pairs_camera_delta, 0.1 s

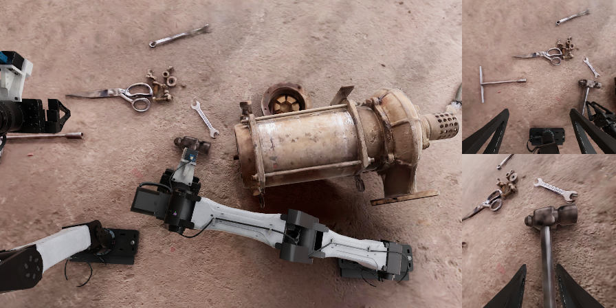R -143 54 833, -11 -43 89, 92 30 26, 45. L -403 -89 637, 5 -19 98, 100 5 -4, 95. Camera 882, -3 -24 -97

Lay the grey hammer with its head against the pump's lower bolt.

R: position x=+11 y=-11 z=+3 rotation rx=+3.0 ry=+2.8 rz=+0.7 grip=+1 | L: position x=+0 y=+0 z=+0
